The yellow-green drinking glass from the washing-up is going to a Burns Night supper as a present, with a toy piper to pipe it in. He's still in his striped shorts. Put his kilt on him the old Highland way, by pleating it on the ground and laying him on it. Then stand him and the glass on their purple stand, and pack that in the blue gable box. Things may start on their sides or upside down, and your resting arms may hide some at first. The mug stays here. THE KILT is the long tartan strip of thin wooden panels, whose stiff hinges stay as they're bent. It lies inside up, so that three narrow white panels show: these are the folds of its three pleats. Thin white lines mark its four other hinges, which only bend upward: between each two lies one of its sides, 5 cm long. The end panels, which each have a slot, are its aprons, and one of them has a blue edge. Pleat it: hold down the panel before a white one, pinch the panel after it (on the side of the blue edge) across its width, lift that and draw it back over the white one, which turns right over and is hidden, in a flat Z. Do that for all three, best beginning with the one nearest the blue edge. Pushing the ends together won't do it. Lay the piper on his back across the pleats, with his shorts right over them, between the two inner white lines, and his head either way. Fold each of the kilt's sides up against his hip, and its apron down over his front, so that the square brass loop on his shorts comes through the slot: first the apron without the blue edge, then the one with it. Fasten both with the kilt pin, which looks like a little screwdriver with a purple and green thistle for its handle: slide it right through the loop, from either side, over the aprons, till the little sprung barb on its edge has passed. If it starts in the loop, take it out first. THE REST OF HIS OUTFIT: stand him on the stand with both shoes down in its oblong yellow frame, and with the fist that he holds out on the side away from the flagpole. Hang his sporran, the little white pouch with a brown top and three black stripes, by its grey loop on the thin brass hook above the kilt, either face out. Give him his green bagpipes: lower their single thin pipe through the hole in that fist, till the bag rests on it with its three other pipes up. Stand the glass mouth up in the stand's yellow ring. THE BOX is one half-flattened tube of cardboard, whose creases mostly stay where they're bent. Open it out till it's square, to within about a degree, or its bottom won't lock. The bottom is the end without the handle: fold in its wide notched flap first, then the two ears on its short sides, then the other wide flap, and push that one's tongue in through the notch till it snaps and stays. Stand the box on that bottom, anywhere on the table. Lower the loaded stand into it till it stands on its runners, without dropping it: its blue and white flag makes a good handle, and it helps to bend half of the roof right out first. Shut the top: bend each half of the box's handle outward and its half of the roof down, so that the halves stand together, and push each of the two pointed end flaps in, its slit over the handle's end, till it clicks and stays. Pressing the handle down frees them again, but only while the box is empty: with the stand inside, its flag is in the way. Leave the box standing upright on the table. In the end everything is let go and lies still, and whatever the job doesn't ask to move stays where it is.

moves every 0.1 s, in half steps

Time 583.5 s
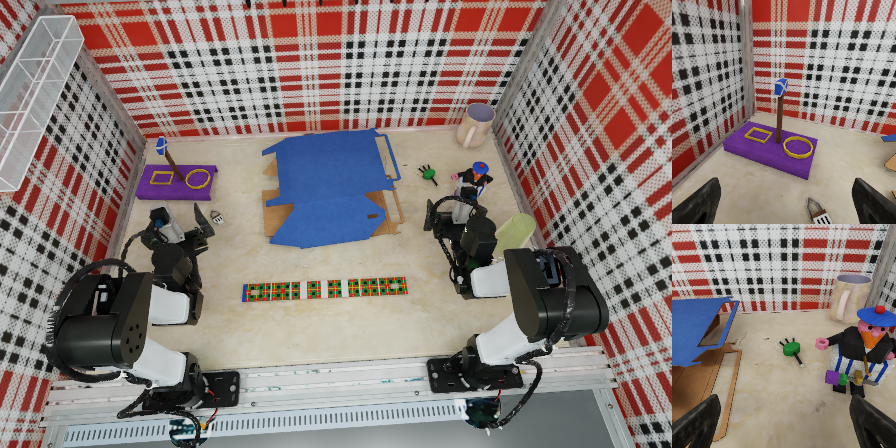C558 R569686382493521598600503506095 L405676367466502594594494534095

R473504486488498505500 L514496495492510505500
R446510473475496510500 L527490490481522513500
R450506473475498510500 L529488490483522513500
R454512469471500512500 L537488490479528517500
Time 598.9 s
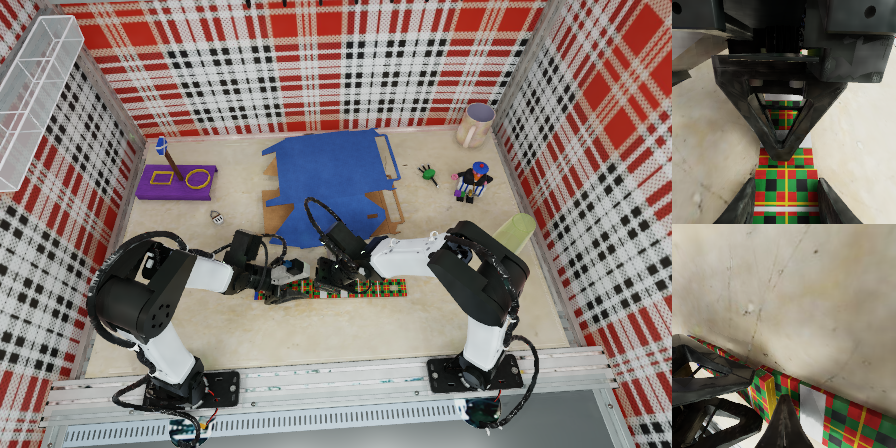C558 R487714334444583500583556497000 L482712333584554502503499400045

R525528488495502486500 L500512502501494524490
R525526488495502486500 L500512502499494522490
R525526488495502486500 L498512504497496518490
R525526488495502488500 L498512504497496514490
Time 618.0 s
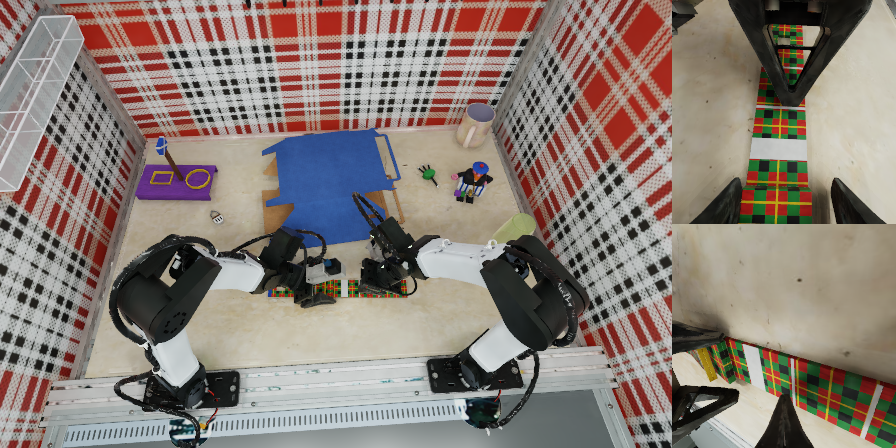C558 R514713332449586498586551495000 L499713332576565499503495400065

R483470519507500508500 L515490513509496511500
R483470521509500509500 L509494513509496509500
R483470521509500509500 L503494512509496509500
R483470521507500510500 L505492512510496507500
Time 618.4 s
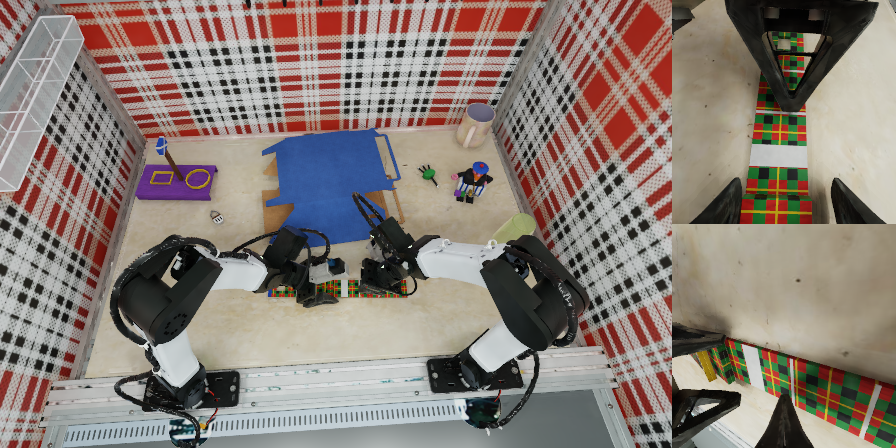C558 R514713332449586498586551495000 L500713332575566499503495400065

R483468521507500510500 L505492512510496507500
R483468521507500510500 L507490514510496505500
R481468519507500510500 L507490514510496505500
R481468519507500510500 L507490514512496505500
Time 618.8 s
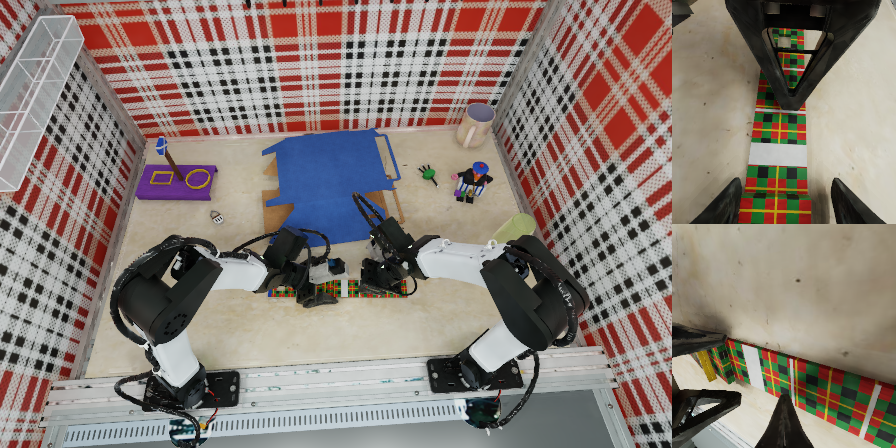C558 R514713332449586498586551495000 L500713332575567499504494400065

R481468519507500510500 L507490514512498505500
R481468519507500510500 L507490514512498505500
R481468519507500510500 L507490514512498505500
R481470519507500510500 L507490514512498505500
R483472515507500508500 L507488514512498505500
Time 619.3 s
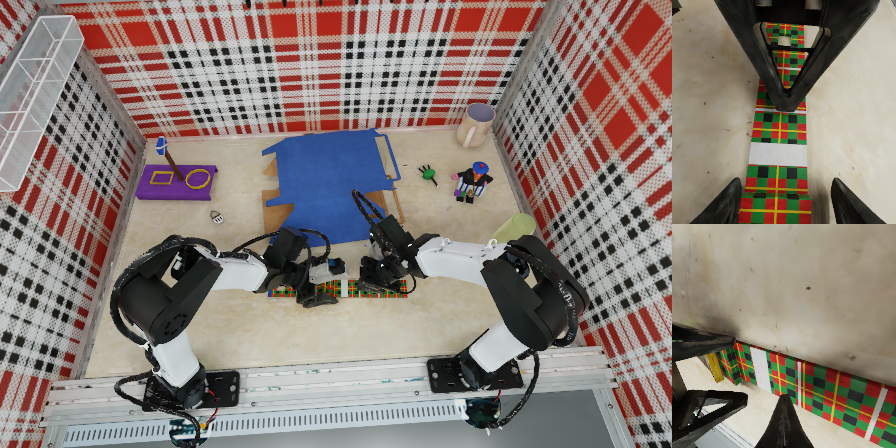C558 R513712333448585499585552495000 L500713332574567499504494400065

R489478511506500506500 L507488514512498503500
R492482507506500506500 L507488514512498503500
R492482507504500506500 L507488514512498503500
R492484507504500506500 L507488514512498503500
R492484507504500506500 L507488514512498503500
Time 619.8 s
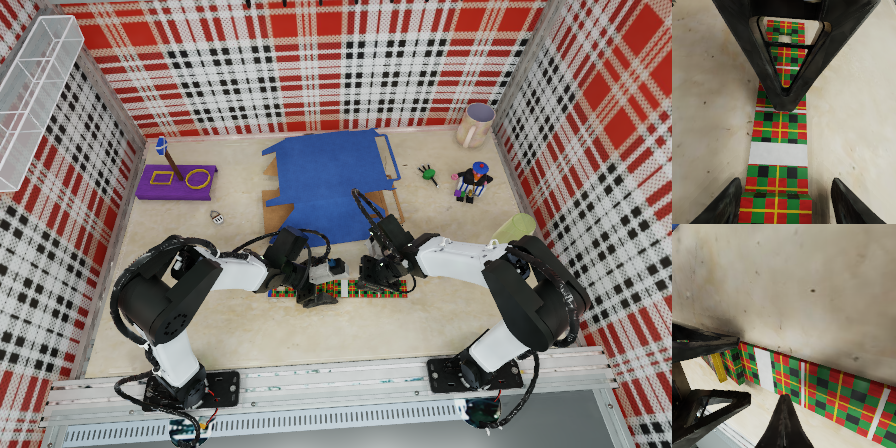C558 R513711333448585499585552495000 L500713332574567499504495400065

R492484507504500506500 L507488514512498503500
R492484507504500506500 L505488512510498503500
R492484507504500506500 L503492508506498500500
R492484507504500506500 L502498504
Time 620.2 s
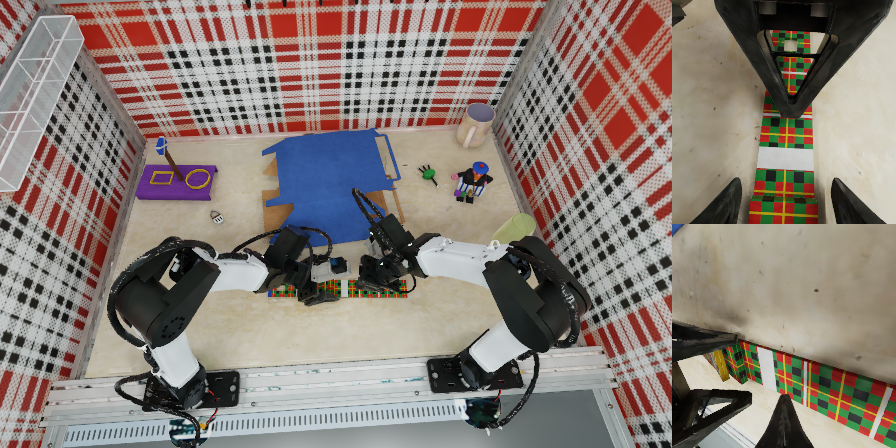C558 R513710333447585499585553496000 L501712334574568502505498400065

R494488508
R496494506
R498496504
R498498504
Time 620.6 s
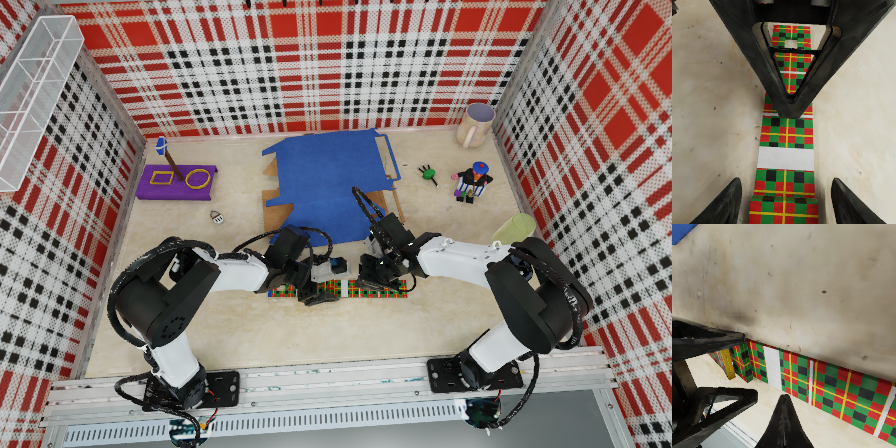C558 R512709333446584500584554496000 L501712334573568503505498400065

R498498504
R498498504 L502498504
R498498504
R498498504
R498498504
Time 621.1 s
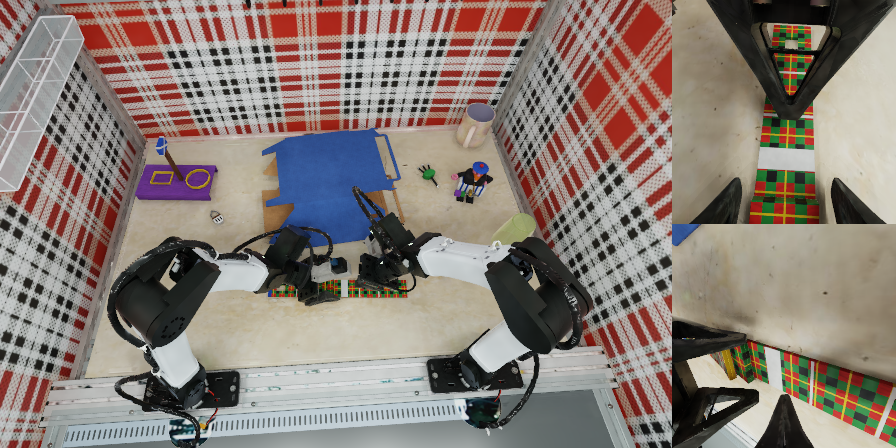C558 R512709334446584500584554496000 L501712334573568503505499400065

hold
hold
hold
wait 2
R500512500500504498500 L500498500500506500500
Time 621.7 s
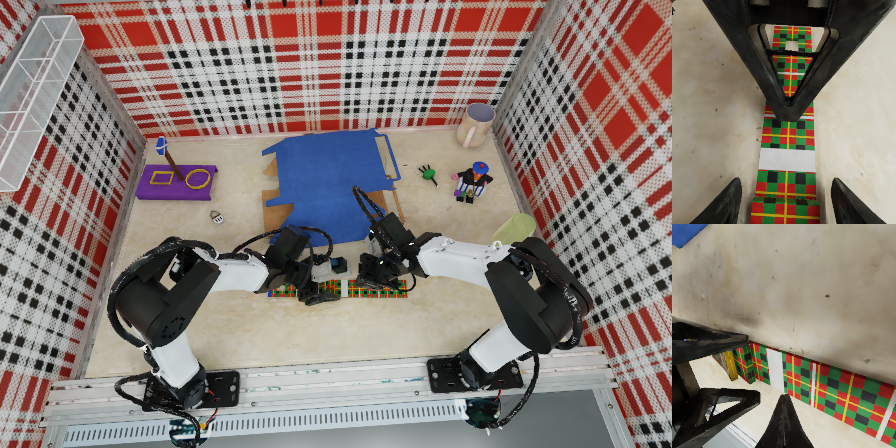C558 R512709334445584501583555496000 L501712334574568503505499400065

R500526498500508498500 L498498500500512500500
R502526498500506498500 L498500498500512502500
R508536493498506496500 L493514490496510502500
R511542491496504494500 L487526485492508503500
